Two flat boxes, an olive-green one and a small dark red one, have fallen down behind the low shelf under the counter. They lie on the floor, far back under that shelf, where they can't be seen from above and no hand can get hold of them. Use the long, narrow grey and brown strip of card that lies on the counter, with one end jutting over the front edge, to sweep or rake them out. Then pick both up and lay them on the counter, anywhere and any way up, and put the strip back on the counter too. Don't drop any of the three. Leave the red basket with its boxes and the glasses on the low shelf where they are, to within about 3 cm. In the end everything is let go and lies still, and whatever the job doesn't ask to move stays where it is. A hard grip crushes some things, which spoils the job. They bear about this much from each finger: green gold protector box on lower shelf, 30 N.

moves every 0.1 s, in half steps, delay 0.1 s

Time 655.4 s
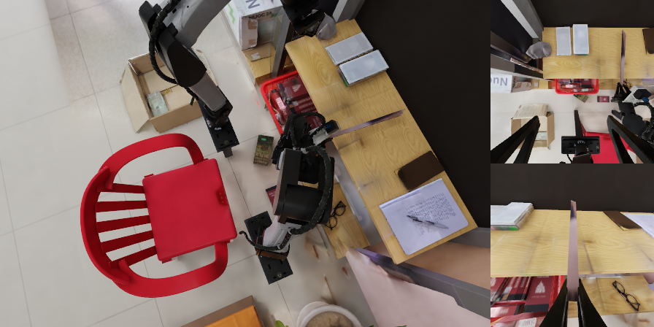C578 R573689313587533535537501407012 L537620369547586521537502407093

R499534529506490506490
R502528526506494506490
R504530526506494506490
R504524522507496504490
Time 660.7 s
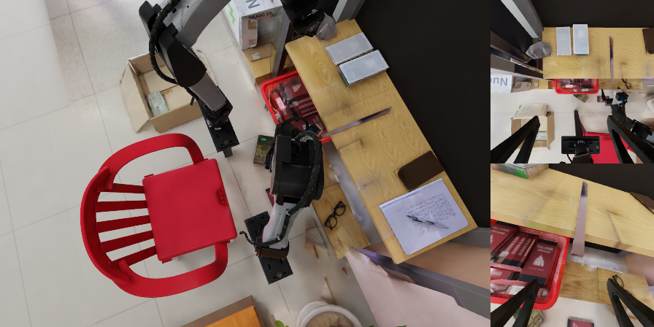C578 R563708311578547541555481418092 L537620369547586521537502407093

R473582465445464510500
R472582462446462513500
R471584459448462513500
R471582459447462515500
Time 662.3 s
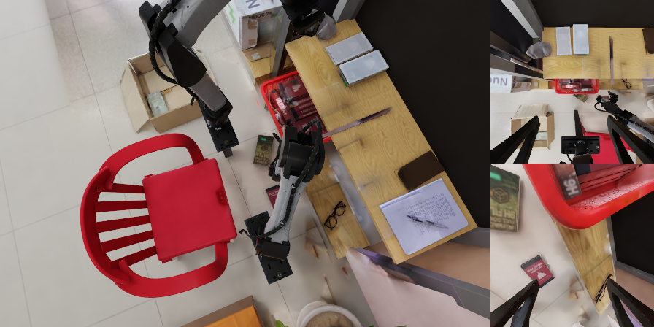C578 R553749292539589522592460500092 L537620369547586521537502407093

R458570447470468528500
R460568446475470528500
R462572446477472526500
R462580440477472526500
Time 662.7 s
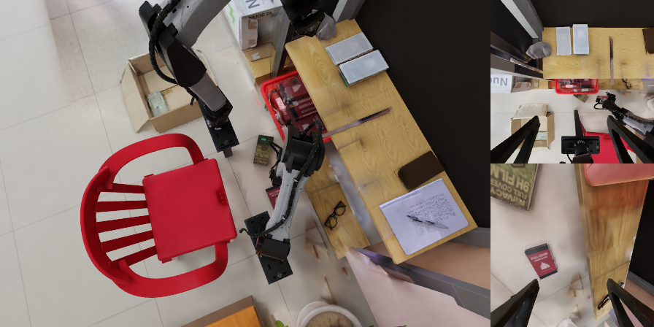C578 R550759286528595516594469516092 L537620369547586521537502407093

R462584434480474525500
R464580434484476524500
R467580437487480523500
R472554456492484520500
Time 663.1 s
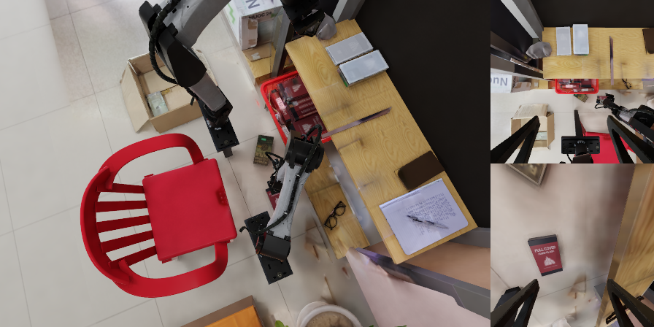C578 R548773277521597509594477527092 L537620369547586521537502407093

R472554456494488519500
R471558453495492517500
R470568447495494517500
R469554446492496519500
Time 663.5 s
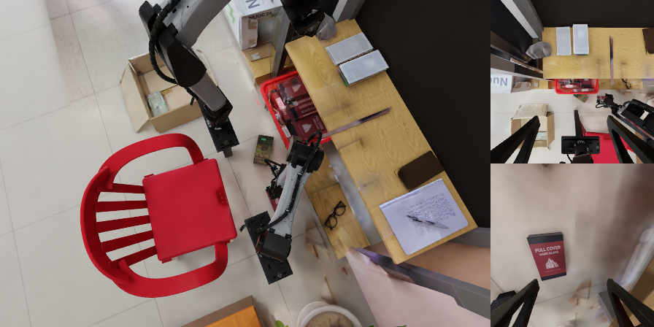C578 R547782272518598509593480530092 L537620369547586521537502407093

R471544453495496517500
R473536465500498515500
R473536466500498513500
R471532459498498514500
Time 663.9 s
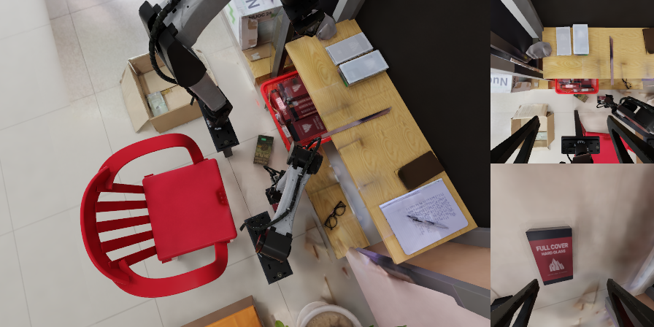C578 R547788268517598509594482530092 L537620369547586521537502407093

R473526465498498514500
R475522473498498514500
R474520475498498514500
R472518475496498513500
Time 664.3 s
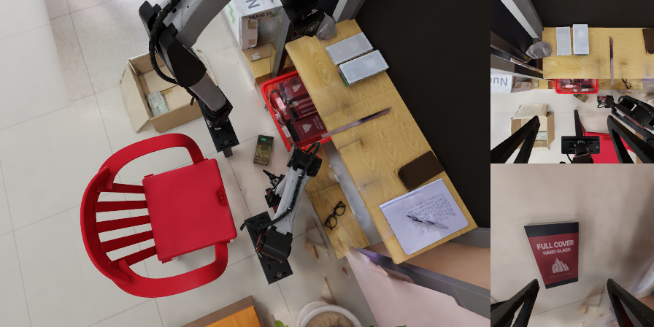C578 R546792265516598510594481529092 L537620369547586521537502407093

R472518468495498515500
R473518466495498515500
R473514471495498515500
R472510475496498513500
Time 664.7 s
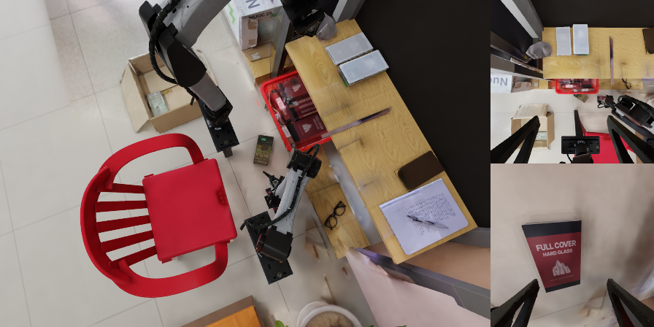C578 R546794264516598510594482528092 L537620369547586521537502407093

R472506481496496513500
R472506481496496513500
R473506479493496515500
R472506477493496515500
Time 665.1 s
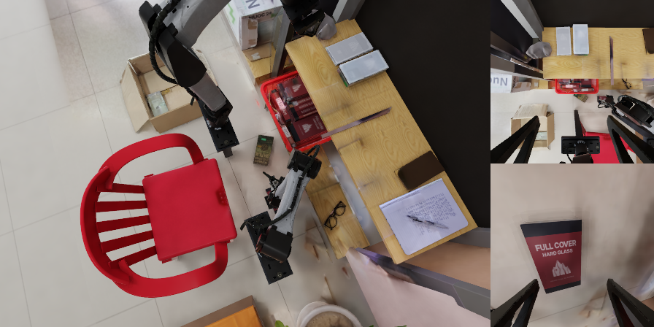C578 R546794264516598511594482528092 L537620369547586521537502407093

R474504477494498513500
R479502479493498510500
R486500483494500506500
R491500487
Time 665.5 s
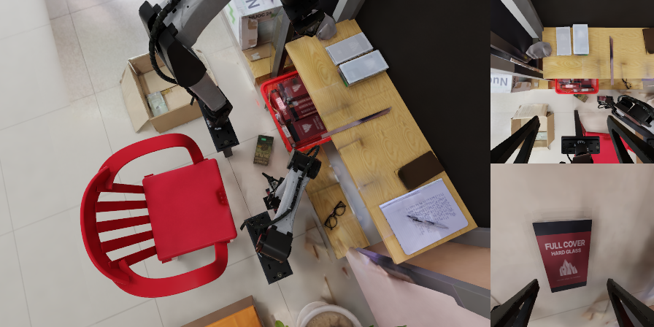C578 R543795262511599509595487530092 L537620369547586521537502407093

R498498493
hold
hold
hold
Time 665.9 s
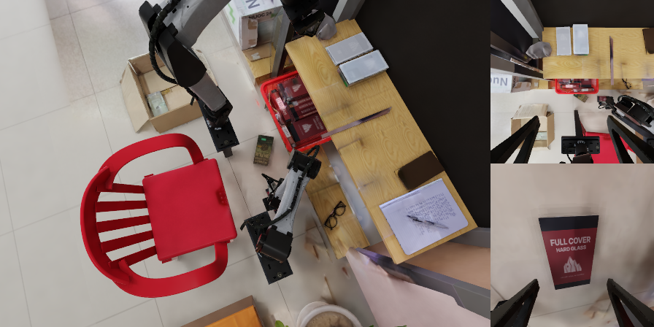C578 R543795261510599508595489530092 L537620369547586521537502407093

R503500503
R503500503
R503500505
R503500505
R503500503
R503500503
R503500503
R503500503
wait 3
R498502506501498498500
R493506508
R489510509502496501500
R490514505
R491520495
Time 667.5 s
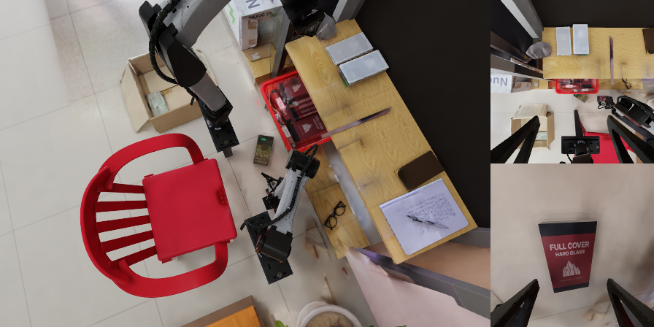C578 R543795263510599509594487531092 L537620369547586521537502407093

R492522491
R492516491
R492516491
R494516492
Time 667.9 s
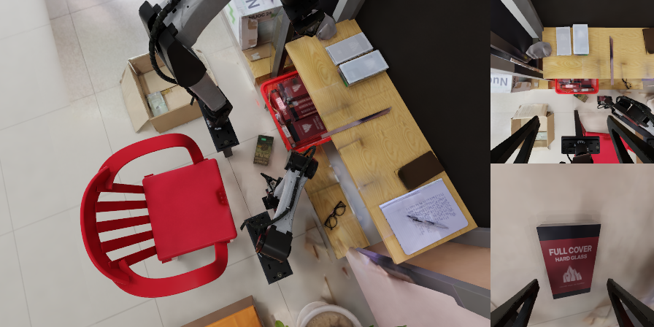C578 R543798263510599510594487531092 L537620369547586521537502407093

R494522492
R493516489
R497514491495500503500
R500514492494500505500
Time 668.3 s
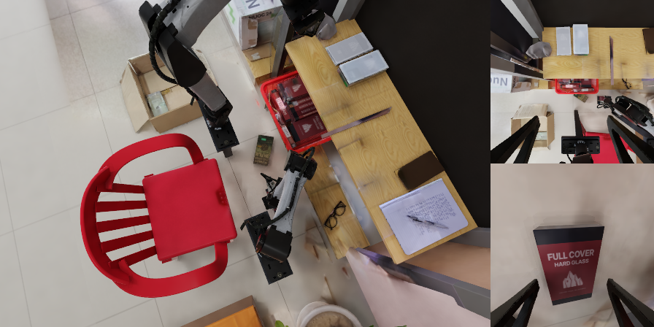C578 R543800263510599509594487531092 L537620369547586521537502407093

R504516495496500507500
R500518492491500514500
R496520486489500522500
R488516484490498520500
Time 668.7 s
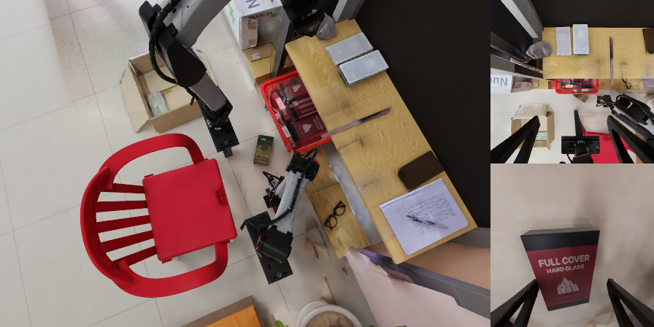C578 R545802265508599508595490530092 L537620369547586521537502407093

R484516483490496524500
R480518483490496526500
R483516488491496522500
R480510483493496517500
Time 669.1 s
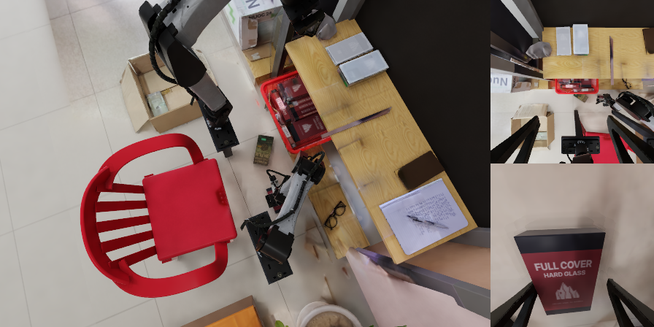C578 R546804266500600505596499529092 L537620369547586521537502407093

R475506478494496513500
R479504481495496511500
R480504483495496509500
R481504486498498508500
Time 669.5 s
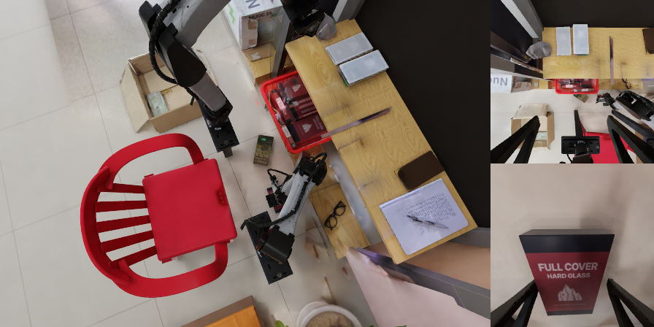C578 R545805265497600503595502531092 L537620369547586521537502407093

R486504490498498506500
R492502493
R497500497
hold
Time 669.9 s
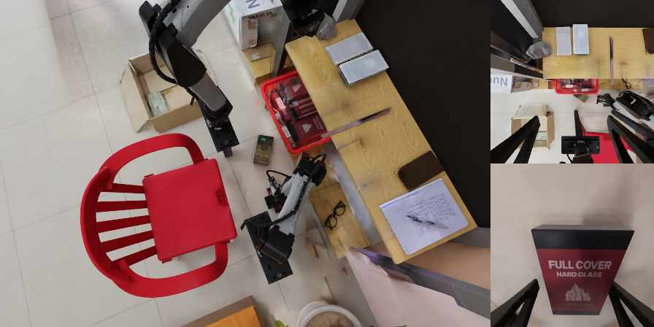C578 R543805263494600502595505532092 L537620369547586521537502407093

hold
hold
R502500501500502500495
R502500501500502500495
R502500501500500500490
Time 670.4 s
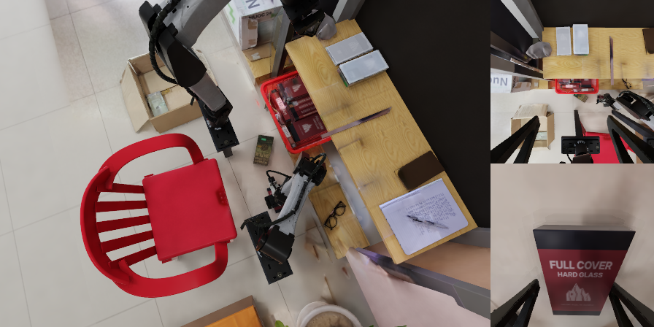C578 R543805263494600502595505532089 L537620369547586521537502407093

R502500501500500500490
R499500502500500500490
R499500502500500500490
R499500502500500500490
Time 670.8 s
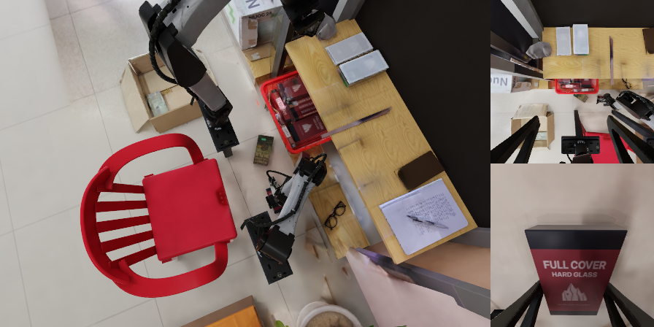C578 R543805263494600502595505532074 L537620369547586521537502407093

R499500502500500500491
R499500502500500500495
R499500502500500500495
R500500500500500500495
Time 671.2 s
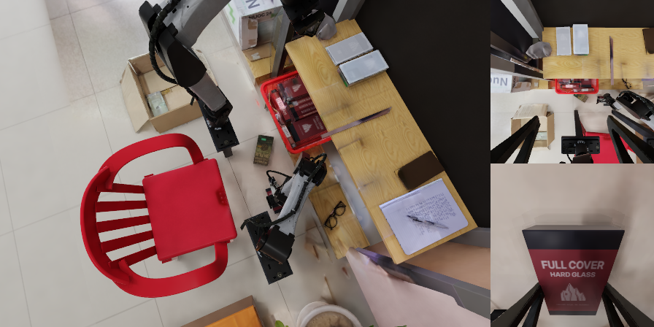C578 R543805263494600502595505532074 L537620369547586521537502407093

R502500501500500500505
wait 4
R498470499498500499500
R494442498496500501500
R494414498490500505500 L503524499496494507500
R504402514490500505500 L503548497491490514500
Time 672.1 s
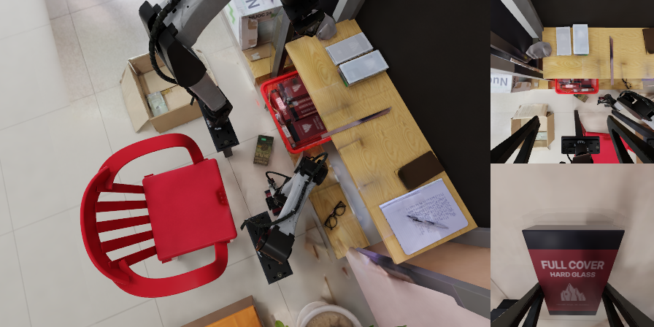C578 R540799258490599497594510531074 L537620369547586521537502407093

R512404529492500504500 L506566495487486521500
R507404523492500504500 L507576498487482523500
R496406507487500507500 L508576500488480524500
R488404492482500509500 L506578500490478524500
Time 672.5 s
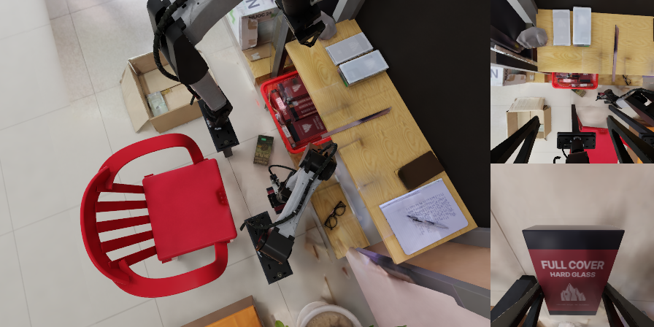C578 R542784262489599493594513531074 L538631367536592516542500409093

R488432492485502508500 L504552501495484515500
R492428493487502507500 L504556501497482516500
R494422494487500507500 L502562501498480518500
R491404489487500509500 L503578499497478524500
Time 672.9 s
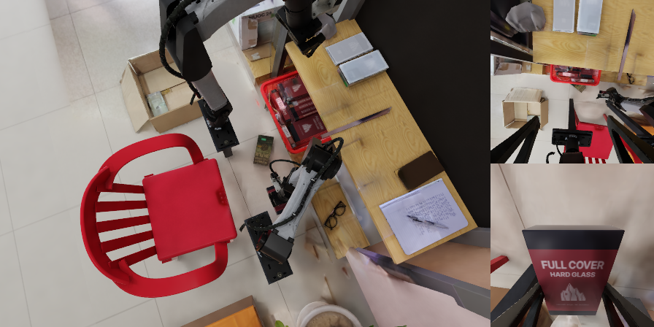C578 R541774261485598486593519530074 L538640367527595516548501413093

R496426499492500506500 L502560501498482520500
R500426500492498504500 L499562502500482519500
R500422494490496505500 L498564499503480518500
R498404487487496507500 L495582496501478523500
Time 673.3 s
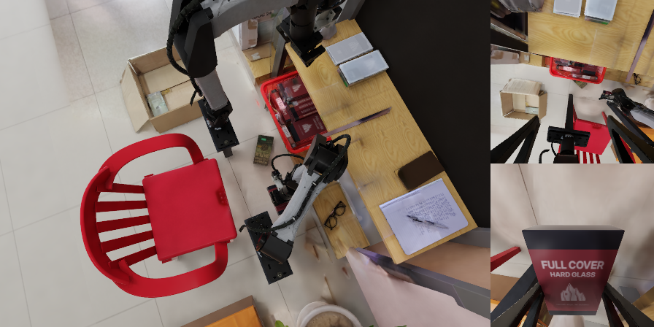C578 R541763261482597483593522530074 L538650366516597515555504416093

R502426492492496504500 L496564499500482519500
R506426495492494504500 L494564500503480518500
R505422489492494504500 L490568497505478518500
R509404486490494505500 L486584491506476523500
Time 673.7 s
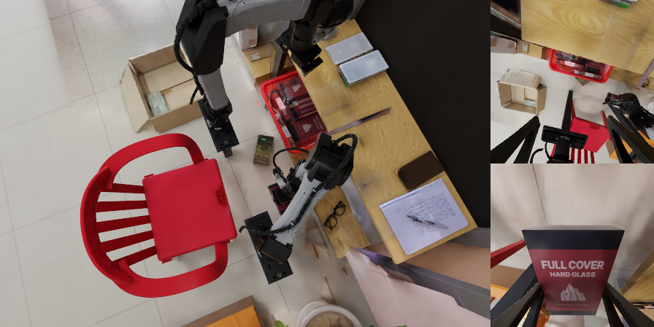C578 R541752262481596480592525531074 L538660364507599516561508421093

R517396493492494504500 L482592490507476525500
R521398494492494504500 L481590492509474524500
R519400491491494503500 L479586493512474523500
R520400489491494503500 L477586493512474521500
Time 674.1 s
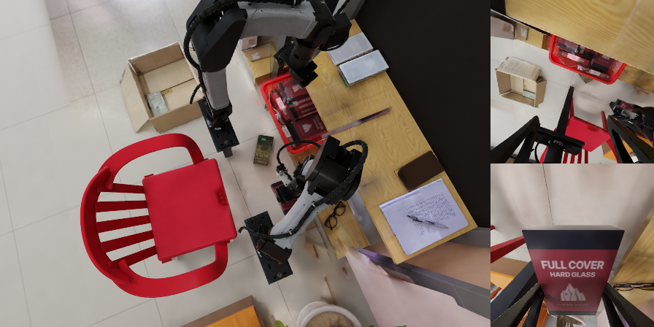C578 R544737263479596479591527532074 L536674361494598517567517427093

R525400495491492503500 L473586492512474521500
R530400499491492503500 L471584491514474521500
R534402504492492504500 L471582491515476519500
R535404502494492505500 L468582490516478517500
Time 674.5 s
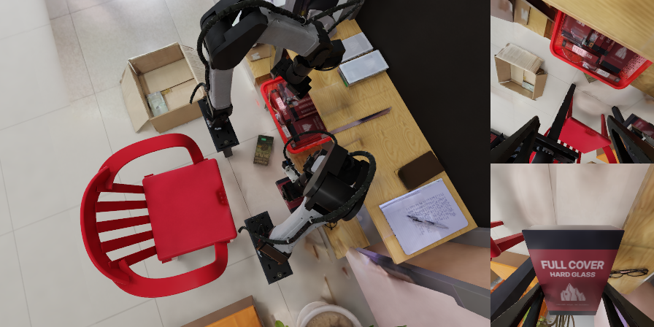C578 R549723266478595479590528533074 L532687359483597519572526435093

R535404502494492505500 L464582489516478517500
R537404503496492505500 L464582489518480516500
R537404507497492503500 L464580487519482514500
R539404508499492504500 L462580486519482514500
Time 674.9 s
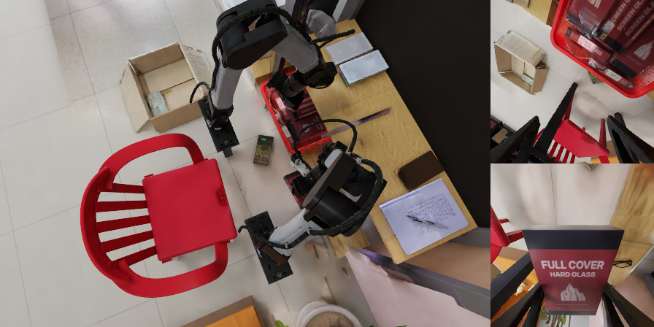C578 R556711269476595479589530535074 L527700355474594522575534443093

R525428499499494504500 L471554493515486511500
R527428500499494504500 L470554495516488509500
R531424501501496504500 L467558492517488507500
R542410513506496502500 L456572486517488512500
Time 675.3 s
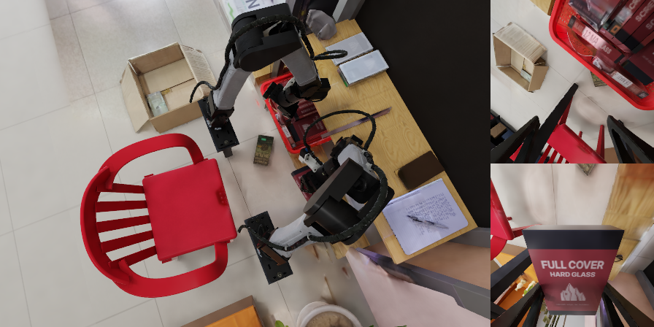C578 R561702271475594479588532536074 L525709353471592525577538449093

R551406518509498499500 L453580483517488512500
R550406515511498499500 L459578485519490508500
R548408515511498499500 L460576486520490504500
R529432507508498500500 L471550493516492501500
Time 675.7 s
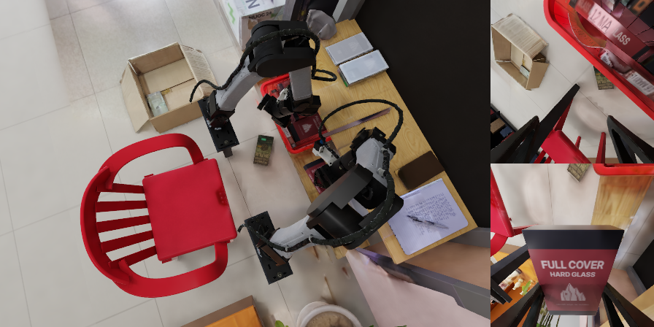C578 R571691276476596485589528537074 L519722348466590528577544454093

R536440507507498498500 L470552495517492499500
R543444509508500496500 L471556493520492498500
R563438520511502493500 L460570488521492500500
R577452522511504491500 L454576486520492498500
